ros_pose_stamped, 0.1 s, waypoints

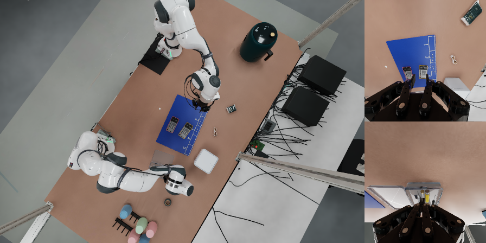R 514 -425 41, -59 -16 -80, 26 -97 0, 3. L 484 125 235, 0 -31 -95, 100 2 0, 35. Camera 513 -136 1423, -7 10 -99, 84 54 0
right_pose: {position: {x: 0.5138, y: -0.4246, z: 0.0407}, orientation: {x: 0.940, y: 0.122, z: -0.317, w: 0.042}}
right_gripper: {position: 0.0033}
left_pose: {position: {x: 0.4845, y: 0.1246, z: 0.2348}, orientation: {x: 0.692, y: 0.704, z: -0.110, w: 0.111}}
left_gripper: {position: 0.0354}

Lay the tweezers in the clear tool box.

right_pose: {position: {x: 0.5192, y: -0.4237, z: 0.0339}, orientation: {x: 0.944, y: 0.117, z: -0.306, w: 0.042}}
right_gripper: {position: 0.0000}
left_pose: {position: {x: 0.4850, y: 0.1245, z: 0.2342}, orientation: {x: 0.694, y: 0.703, z: -0.110, w: 0.111}}
left_gripper: {position: 0.0357}
